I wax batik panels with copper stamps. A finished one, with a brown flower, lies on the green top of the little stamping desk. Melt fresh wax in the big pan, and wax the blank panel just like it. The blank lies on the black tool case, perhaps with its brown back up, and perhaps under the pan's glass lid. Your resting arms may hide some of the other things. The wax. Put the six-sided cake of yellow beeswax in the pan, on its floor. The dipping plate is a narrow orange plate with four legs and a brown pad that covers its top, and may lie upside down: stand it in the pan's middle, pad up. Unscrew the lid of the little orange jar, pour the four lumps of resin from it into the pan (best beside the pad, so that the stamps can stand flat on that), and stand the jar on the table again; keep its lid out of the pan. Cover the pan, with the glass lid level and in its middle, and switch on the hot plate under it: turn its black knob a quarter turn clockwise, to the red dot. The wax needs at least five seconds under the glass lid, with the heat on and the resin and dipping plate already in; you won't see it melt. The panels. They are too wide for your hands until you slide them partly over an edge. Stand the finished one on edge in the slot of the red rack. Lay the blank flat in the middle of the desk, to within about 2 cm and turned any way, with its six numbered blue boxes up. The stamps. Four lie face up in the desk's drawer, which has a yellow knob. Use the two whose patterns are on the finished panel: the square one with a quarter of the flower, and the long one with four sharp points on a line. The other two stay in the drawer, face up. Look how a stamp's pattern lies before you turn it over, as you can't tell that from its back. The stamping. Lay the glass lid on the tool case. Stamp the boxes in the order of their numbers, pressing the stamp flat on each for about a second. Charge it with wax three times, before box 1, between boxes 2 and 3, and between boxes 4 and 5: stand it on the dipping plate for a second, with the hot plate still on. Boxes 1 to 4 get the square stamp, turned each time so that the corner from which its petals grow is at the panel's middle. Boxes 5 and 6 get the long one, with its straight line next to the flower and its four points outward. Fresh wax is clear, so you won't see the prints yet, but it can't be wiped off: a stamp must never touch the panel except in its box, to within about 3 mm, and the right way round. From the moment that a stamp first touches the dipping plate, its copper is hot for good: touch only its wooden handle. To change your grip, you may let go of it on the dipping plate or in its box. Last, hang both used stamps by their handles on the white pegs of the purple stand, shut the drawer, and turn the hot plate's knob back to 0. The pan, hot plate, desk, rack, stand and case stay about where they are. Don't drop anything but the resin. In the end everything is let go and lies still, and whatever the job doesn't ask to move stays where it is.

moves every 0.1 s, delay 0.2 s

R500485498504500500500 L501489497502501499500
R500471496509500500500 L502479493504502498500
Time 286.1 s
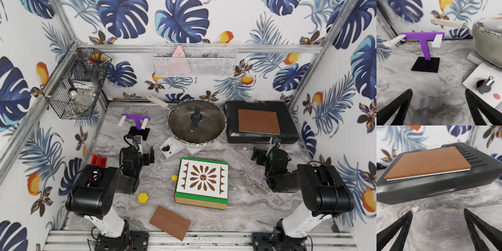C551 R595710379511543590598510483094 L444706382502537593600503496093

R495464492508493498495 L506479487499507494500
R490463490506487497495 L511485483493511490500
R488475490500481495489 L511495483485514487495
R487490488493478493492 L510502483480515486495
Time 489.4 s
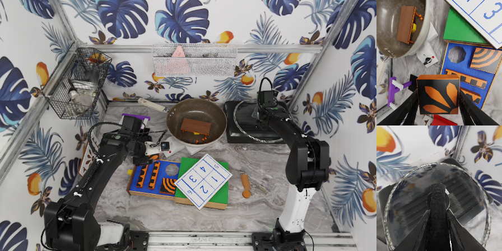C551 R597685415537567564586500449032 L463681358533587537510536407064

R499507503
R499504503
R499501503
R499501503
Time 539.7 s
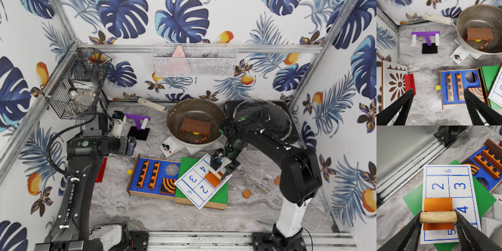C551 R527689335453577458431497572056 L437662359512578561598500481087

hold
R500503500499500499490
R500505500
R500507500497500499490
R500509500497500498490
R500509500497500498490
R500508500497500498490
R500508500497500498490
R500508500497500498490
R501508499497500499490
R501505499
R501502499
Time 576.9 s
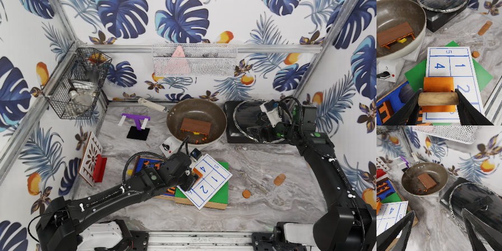C551 R568656376446550568578500563087 L505685338551571548570499428056

L500495501
hold
hold
hold
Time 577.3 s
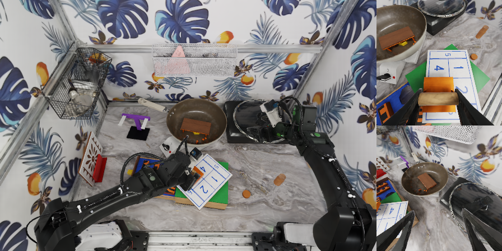C551 R568656376446550568578500563087 L506683338553569550569499428056

L500505500499500501490
L500509500498500502490
L500508500
L500511500498500502490
L501514500497500503490
L501516500497500503490
L501518500497500504490
L501517500497500503490
L501516500497500503490
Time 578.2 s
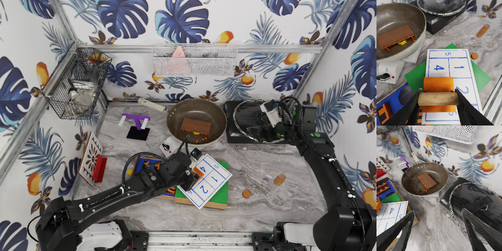C551 R568656376446550568578500563087 L506685338552570549569499428056

L500513500497500503490
L500511500498500502490
L500509500
L500509499
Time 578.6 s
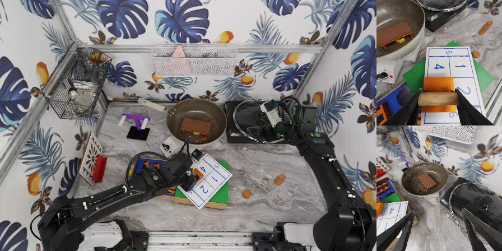C551 R568656376446550568578500563087 L506687338551571548569499428056

L500509499
L499509499
L499508499
L499505500
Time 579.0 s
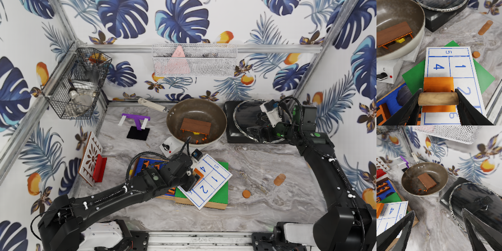C551 R568656376446550568578500563087 L506687338551571548569499428056

hold
hold
hold
hold
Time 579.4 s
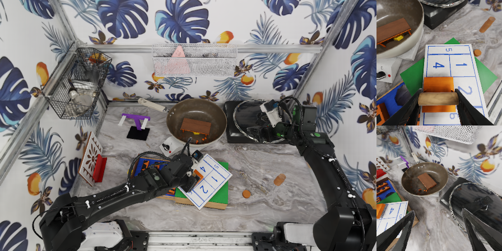C551 R568656376446550568578500563087 L506689338550573547569499428056

L501502500499500501490
L501504500
L501506500499500502490
L500506500499500502490
L500504501
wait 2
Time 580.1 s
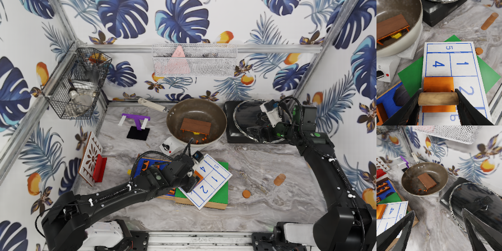C551 R568656376446550568578500563087 L506691338549574546569499428056

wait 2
L498503499499500502490
L496505497498500503490
L495508496497500504490
L493510495496500504490
L493510496497500504490
L494511495497500504490
L495511495497500504490
L494511495497500504490
L494511496497500504490
L494511496497500504490
L494511495497500504490
L494511495497500504490
L498503499499500502490
L502496503501500499490
L503487504503500496490
L504478504505500494490
L504465502507501490490
L503453501510501487490
L504447496511509486490
L505448492511516488490
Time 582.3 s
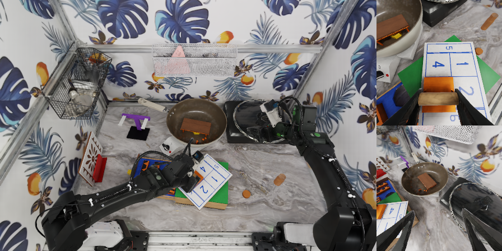C551 R568656376446550568578500563087 L506690338550573546569499428056

L506459492509522492490
L506467493509526495490
L508469496509528496490
L511466498510530496490
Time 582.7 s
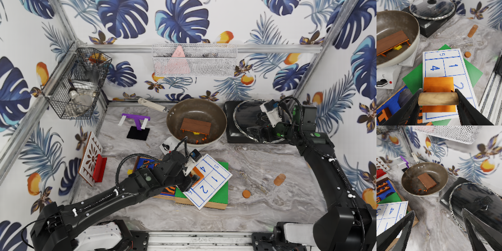C551 R568656376446550568578500563087 L506682336560568543559498419056

L514465501510531495490
L515468502510531496490
L514472501509531496490
L514473501509531496490
